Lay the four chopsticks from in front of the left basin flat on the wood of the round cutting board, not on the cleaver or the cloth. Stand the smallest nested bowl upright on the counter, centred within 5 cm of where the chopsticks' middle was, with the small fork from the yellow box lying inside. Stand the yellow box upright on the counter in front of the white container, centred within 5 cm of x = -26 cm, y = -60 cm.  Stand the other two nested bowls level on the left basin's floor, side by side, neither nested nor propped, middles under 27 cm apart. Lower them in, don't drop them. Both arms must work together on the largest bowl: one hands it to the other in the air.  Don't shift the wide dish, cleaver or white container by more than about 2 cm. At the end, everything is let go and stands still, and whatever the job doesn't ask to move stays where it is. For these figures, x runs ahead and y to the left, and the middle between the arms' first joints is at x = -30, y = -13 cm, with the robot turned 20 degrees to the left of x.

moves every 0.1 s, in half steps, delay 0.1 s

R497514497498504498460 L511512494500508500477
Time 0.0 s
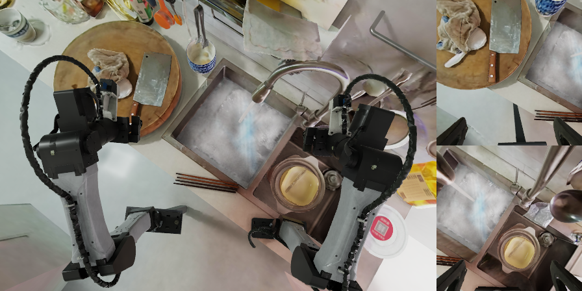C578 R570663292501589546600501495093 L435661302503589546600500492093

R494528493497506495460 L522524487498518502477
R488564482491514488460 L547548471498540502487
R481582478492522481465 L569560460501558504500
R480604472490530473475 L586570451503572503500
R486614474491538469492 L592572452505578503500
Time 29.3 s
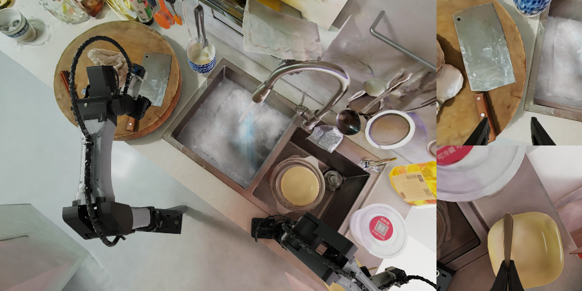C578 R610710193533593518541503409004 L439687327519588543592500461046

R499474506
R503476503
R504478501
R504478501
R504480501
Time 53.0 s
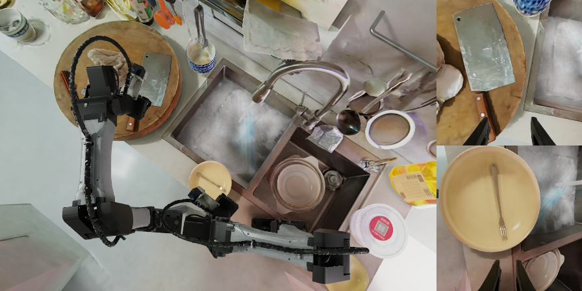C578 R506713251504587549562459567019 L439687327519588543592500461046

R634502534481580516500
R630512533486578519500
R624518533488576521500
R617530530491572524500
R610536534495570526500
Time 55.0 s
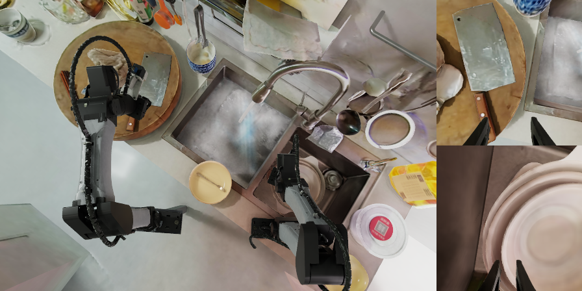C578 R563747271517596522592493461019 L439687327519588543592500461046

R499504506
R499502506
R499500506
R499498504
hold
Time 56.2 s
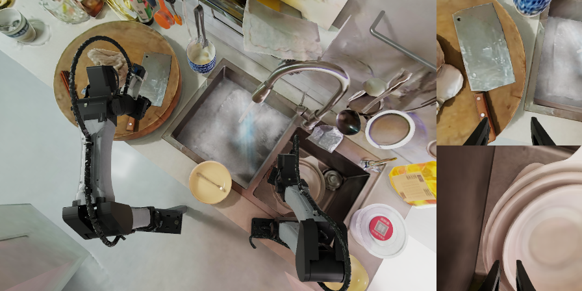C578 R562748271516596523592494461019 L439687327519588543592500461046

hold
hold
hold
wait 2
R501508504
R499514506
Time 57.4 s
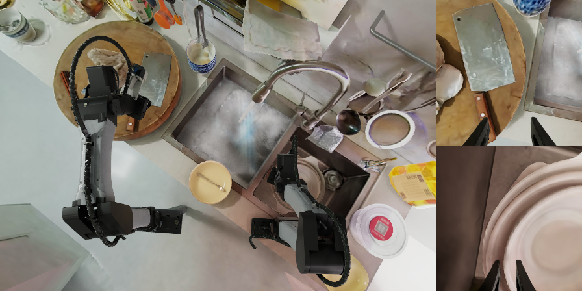C578 R562751272515596523592495461019 L439687327519588543592500461046

R500524500
R500522502
R500518502
R501514504
R500512502
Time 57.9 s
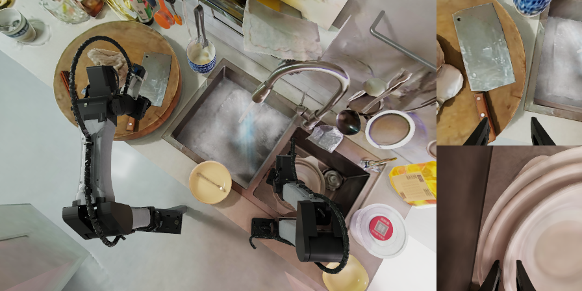C578 R562755271515596523592495461019 L439687327519588543592500461046

R500510500
R500508498
R502506498
R502506498
R501506496
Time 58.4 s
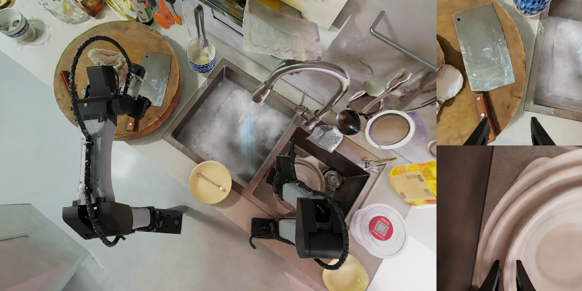C578 R562755272515596524592495460019 L439687327519588543592500461046

R500504498
R499504496
R499504496
R499504496
R499504496
R499504496
R500504498
hold
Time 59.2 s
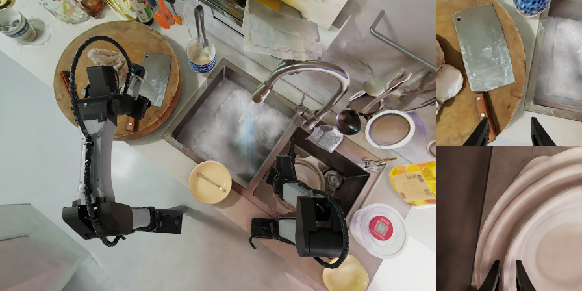C578 R563756271515596523592495460019 L439687327519588543592500461046

hold
hold
hold
R500500500500500500480
R500500500500502500480
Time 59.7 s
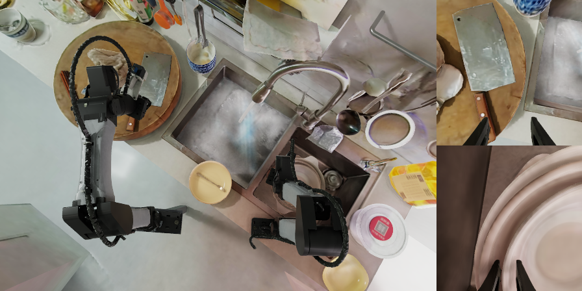C578 R563756271516596523592494460016 L439687327519588543592500461046

R498500500500500500488
R496500501500500502489
R496484501500500500489
R496468501498500498490
R496436501496500493490
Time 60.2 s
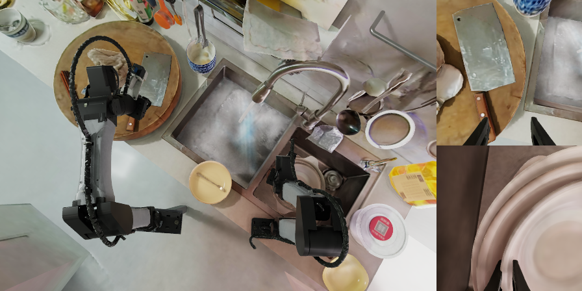C578 R563755271517596523592493460011 L439687327519588543592500461046

R497412503496500491490
R496394501493502487492
R500388492489504486494
R508386480484504483500
R519380473483506477500
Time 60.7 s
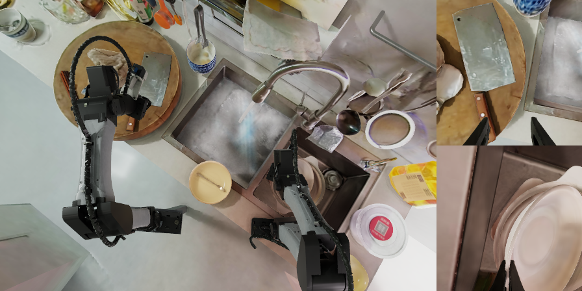C578 R561738275519595524592491462004 L439687327519588543592500461046

R523382473484506473500
R523386473486506472496
R523406475488506474496
R525422474491506477496
R526440478493506479496
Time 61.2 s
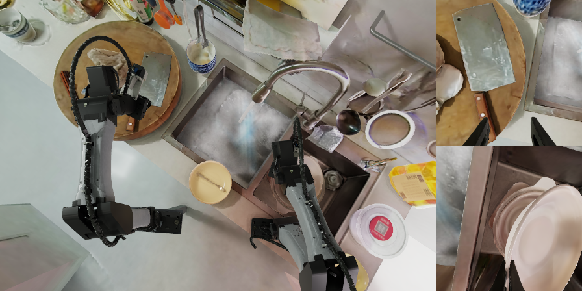C578 R560720274526595518591482463004 L439687327519588543592500461046

R525448482496504480496
R522452489500502482496
R522456495502502483496
R520458498505502485496
R520460500505502485496
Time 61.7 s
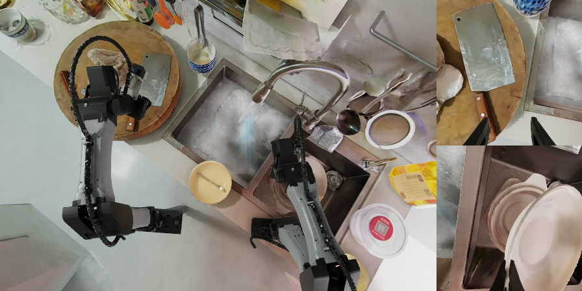C578 R561716272528595513590478463004 L439687327519588543592500461046

R520462500505502485496
R521466502507502484496
R519468502507502484496
R519470502507502486496
R519470502507502486496
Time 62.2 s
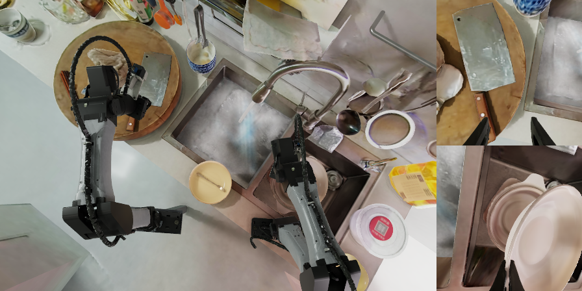C578 R561715272529595513590477463004 L439687327519588543592500461046

R519470502507502486496
R519470502507502486496
R519470502507502486496
R521470502505502487496
R521470502507502486496
R519472502505502487496
R516476501506502489496
R515478501504502489496
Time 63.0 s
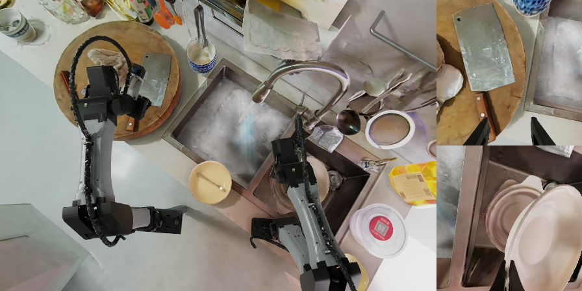C578 R561714272530594514590477463004 L439687327519588543592500461046

R515480503504502489496
R515480503504502489496
R515480503504500489496
R515480503504500489496
R515480503504500489496
R515480503504500489496
R515480503504500489496
R513482503504500491496
R508488500503500493496
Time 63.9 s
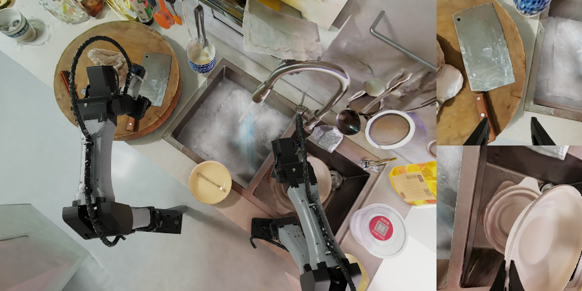C578 R562712272533593514589475462004 L439687327519588543592500461046

R504494499
R502496500
hold
hold
hold
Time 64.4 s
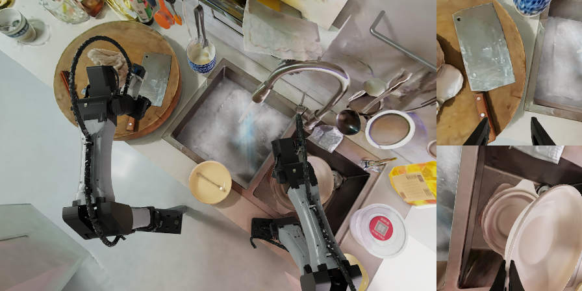C578 R563711272535593515589473462004 L439687327519588543592500461046

hold
R487500507501494496496
R470502513501486494496
R434504527499468488496
R408508540497454484496
R390510550498444480496
R387510555499440478496
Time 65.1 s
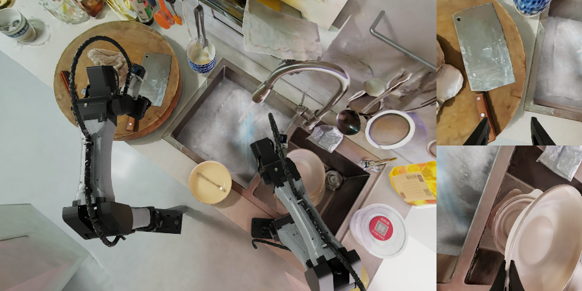C578 R551711276536591521593467483004 L439687327519588543592500461046

R392508560501438477496
R395508564501436475496
R403512572501432475496
R407518580503428477496
R416528594504424481496
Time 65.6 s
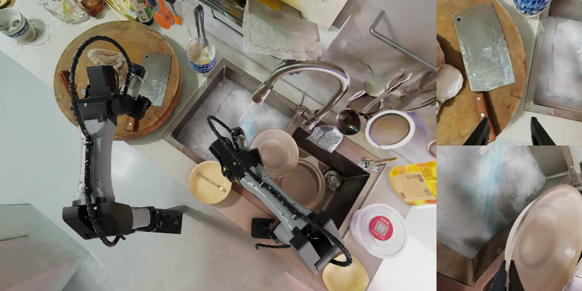C578 R528714286535587536587456523004 L439687327519588543592500461046

R419532608504420483496
R424542629505418487496
R423548648507414494496
R427558663506416501496
R423564666507414505496
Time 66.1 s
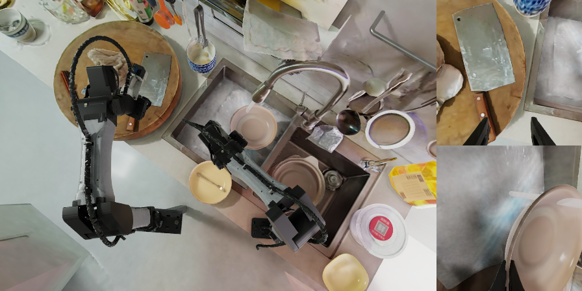C578 R517723304525585547562449560004 L439687327519588543592500461046

R424586651508420510496
R426602633511428514496
R438620599512446516496
R447628577514460515496
R454610561516474519496
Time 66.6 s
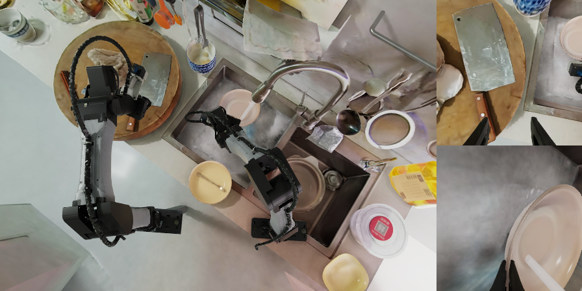C578 R512747324509588547535452581004 L439687327519588543592500461046

R459590556519482520496
R464556551519488520496
R465532548519490520496
R467514546519492520496
R472516533514494519496
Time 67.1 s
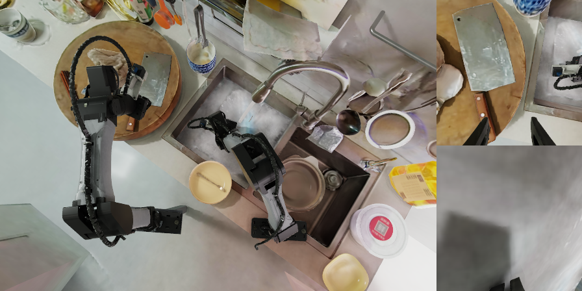C578 R510765328505587549529452583004 L439687327519588543592500461046

R477518525510494516496
R480520519507494515496
R483520514505494515496
R486522509503494514496
R487524505503494514496
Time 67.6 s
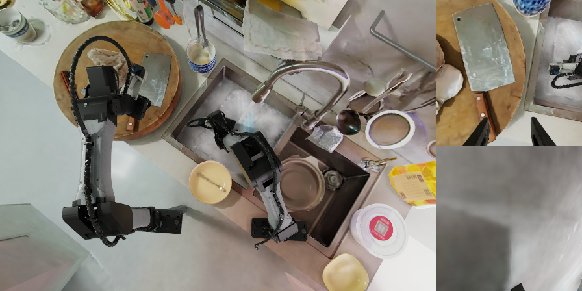C578 R509766331503585553530448580004 L439687327519588543592500461046

R487526505501494512496
R488524503501494512496
R490524500499494513496
R489524498498494511496
R489524498498494511496
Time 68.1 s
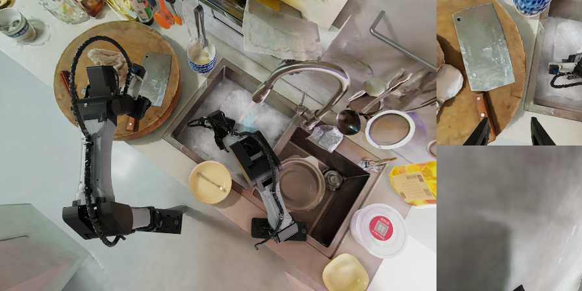C578 R508766332502584555531447579004 L439687327519588543592500461046

R489524498498494511496
R489524498498494511496
R489524498498494511496
R491522496498494511496
R494520491495494507496
R497518486493494506496
R499516484492494502496
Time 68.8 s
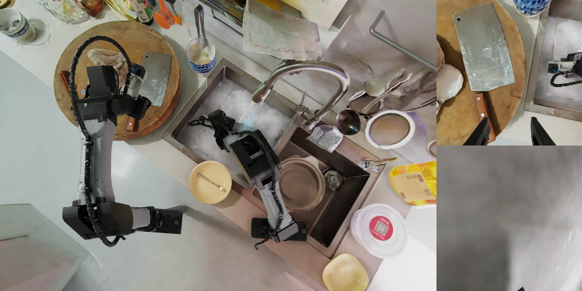C578 R507767334499582557532446578004 L439687327519588543592500461046

R498518482492494502496
R500518482492496502496
R500518482492496502496
R500518482492496502519
R500518482492496502519
R498518482492496502515
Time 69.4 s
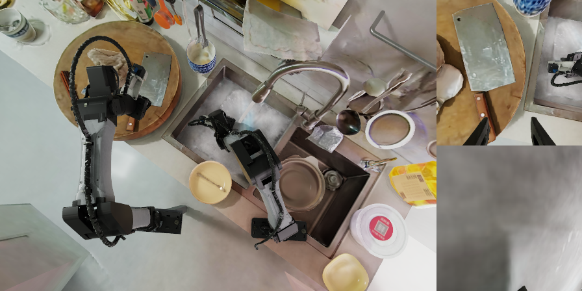C578 R507767334499582557532446578014 L439687327519588543592500461046

R500516482492496502500
R497496476494498501500
R495478468
R490444455
R483404448
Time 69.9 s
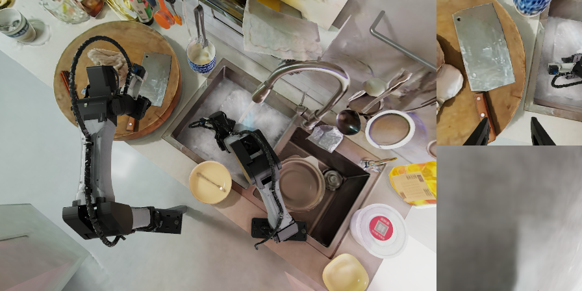C578 R508768331499584555530448580022 L439687327519588543592500461046

R490374433495516507500
R502362424494534510500
R537378414488558511500
R565400404480574511500
R585420394473584510500
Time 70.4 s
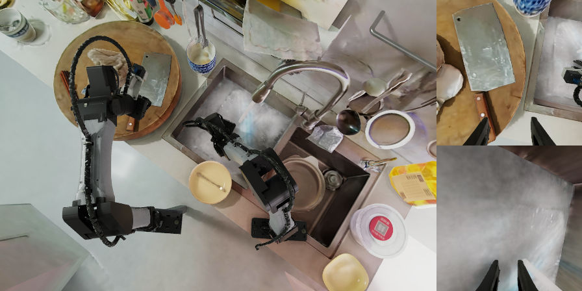C578 R506745322500584555544451575022 L439687327519588543592500461046

R594426388472588510500
R597430383472588512500
R600430384474590512500
R610442382477590515500
R618454382478590519500
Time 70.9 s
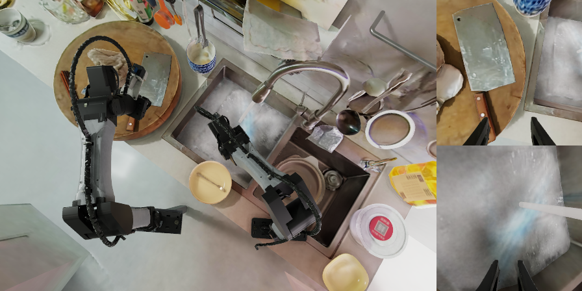C578 R518729307514590540580466549022 L439687327519588543592500461046

R625472379479588525500
R623486379480586531500
R624502381483582536500
R620514384486578540500
R611532390490574541500
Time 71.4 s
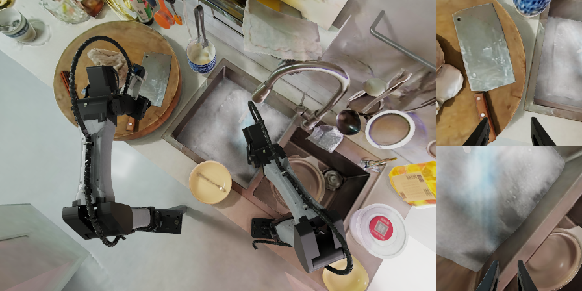C578 R543724289516596524599484500022 L439687327519588543592500461046

R600544396493568542500
R563572423495550534500
R531590452500532527500
R499584484504510518500
R491568504506502511500
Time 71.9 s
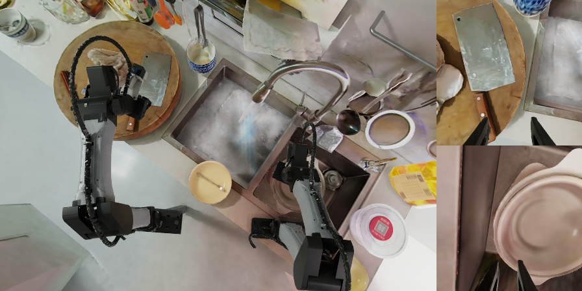C578 R562737271505599513591500460022 L439687327519588543592500461046

R491540516511498506500
R494526518511498504500
R493520508507498503500
R494518501
R492516493
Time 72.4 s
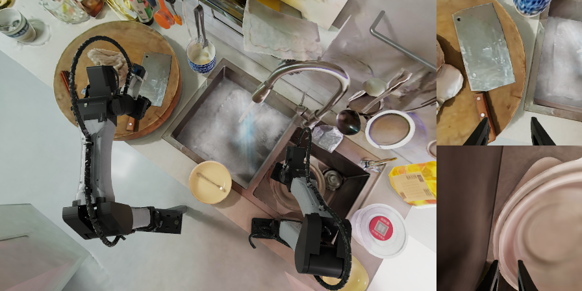C578 R561745274502599516591504459022 L439687327519588543592500461046

R494514491
R494512489
R493512487
R493510487
R493506485
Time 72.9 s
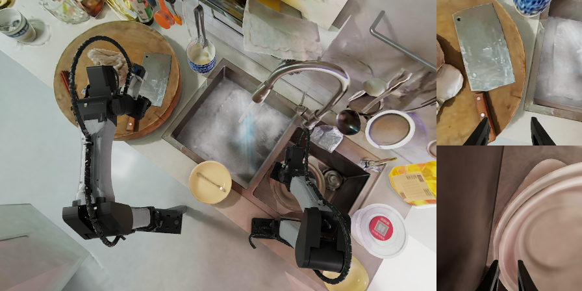C578 R561747274503598518591505459022 L439687327519588543592500461046

R493504485
R493504485
R492504483
R492504483
R492504483
R492504483
R492504483
R495502485
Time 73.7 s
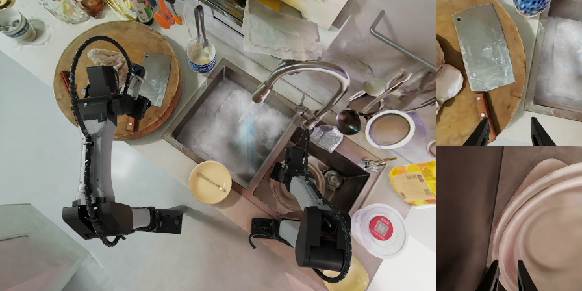C578 R561748274503598517591505459022 L439687327519588543592500461046

R496500491
R496498493
R497498495
R499498494
R499498494
R497498495
R499498494
R499498494
R499498494
R499498494
R499498494
R499498496
R499498496
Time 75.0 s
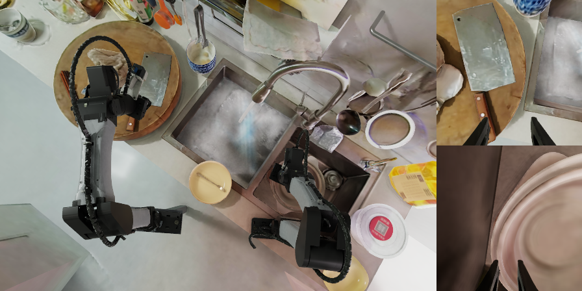C578 R561748273502599516591505459022 L439687327519588543592500461046

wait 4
R497504505
R493512508
R493518508
R494524510
R498524509
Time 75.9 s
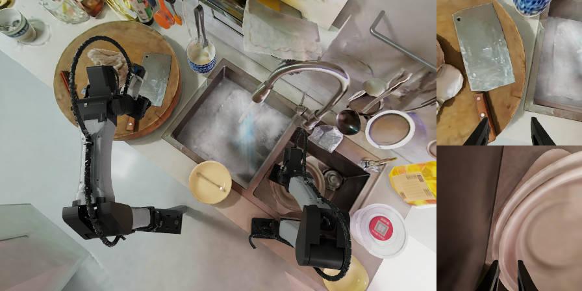C578 R560749272501599515592505461022 L439687327519588543592500461046

R498522511
R498524511504504501500
R498526511504504501500
R498524509
R498522509
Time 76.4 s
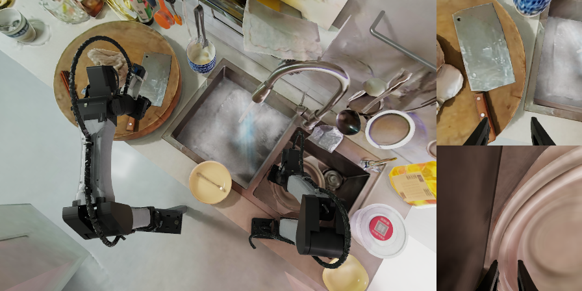C578 R560754272501599515592505461022 L439687327519588543592500461046

R497518507
R495518505
R493514504
R491512504
R491510504501500506500
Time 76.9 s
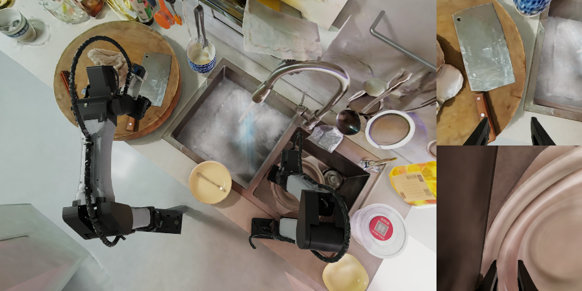C578 R561755273504599516592503460022 L439687327519588543592500461046

R489510504501500506500
R489510504501500506500
R489510504501502506500
R488510503501500506500
R488510503501500506500
R488510503501500506500
R488508503501500506500
R488508503501500506500
R488508503501500506500
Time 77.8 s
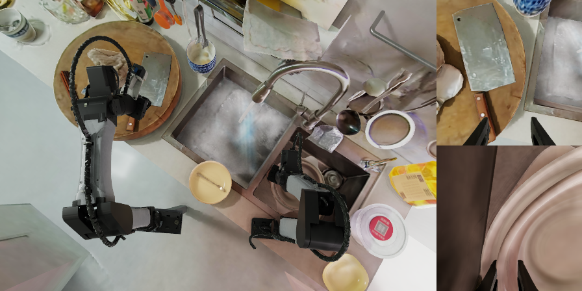C578 R561756273504599516592503460022 L439687327519588543592500461046

R488508503499500506500
R488506503499500506477 L500500500500500500494
R488506503500500508477 L500500500500500500494
R492504502499502506487
R492504502499502506487
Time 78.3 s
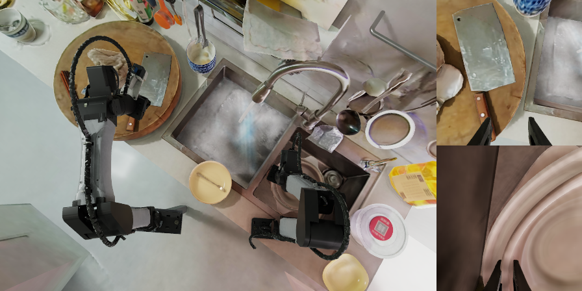C578 R561756273504599517592503460013 L439687327519588543592500461040

R492490502498502502487
R492474502498502498490
R492444502494502493490
R493418506496502489490
R498396511495504487489
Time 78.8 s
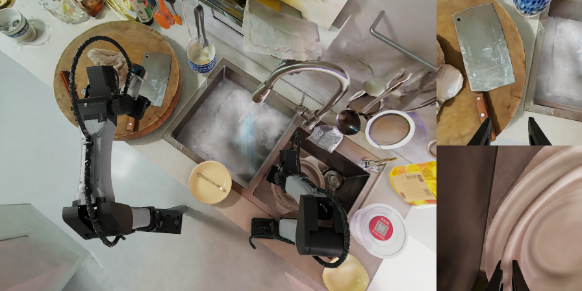C578 R560752272506599514592500461010 L439687327519588543592500461040

R503386505493504485492
R505384497490506484494
R510382488488506480495
R520376488488506474500
R530370487487508468500
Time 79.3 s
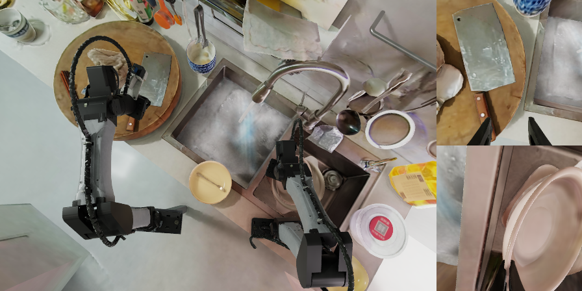C578 R556732275508599513593497463005 L439687327519588543592500461040

R522366489490498465496
R512362489492490465496
R486374491495470468496
R470386494498456472496
R461406498501444475496 L515506501495500497500
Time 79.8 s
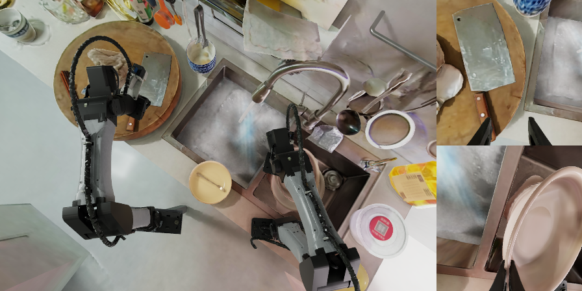C578 R550711276515598511596488474005 L439687327519588543592500461040

R458418503503436477496 L529510504491502496500
R461430510506432478496 L569526508479504490500
R461438519506430480496 L603538511466506485500
R463450526508430482496 L629554511455506479500
R460456531511428483496 L642562506448506476500
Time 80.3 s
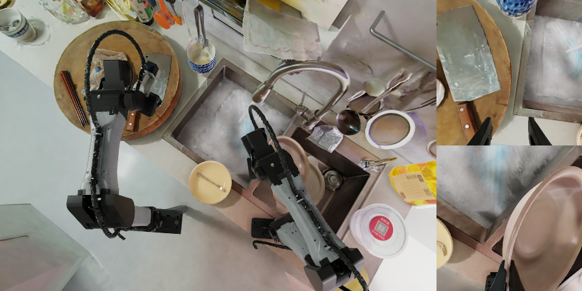C578 R536700275511598516598486517005 L450690330524590535590493456040

R457470538512426487496 L648562501444504475500
R452478545514424489496 L649560498442504476500
R450492554515422493496 L646556495442502476500
R442502564518422496496 L641556490442502476500
R443510570520424500496 L619550484446500479500
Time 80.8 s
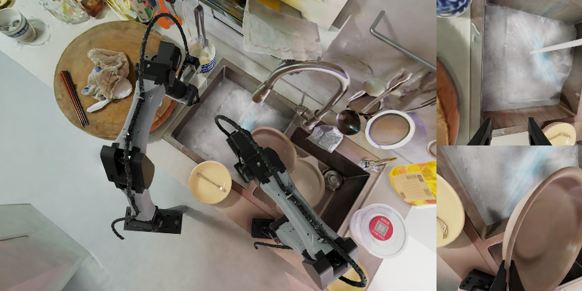C578 R527702277506598517579485559005 L481701335538592506583468454040

R446516571520428500496 L601542482449500482500
R457512565518442500496 L569530479459500488500
R466504559518454500496 L548522477465498491500
R475494553519468502496 L529518471470498494500
R482490549521476502496 L521516475474498495500
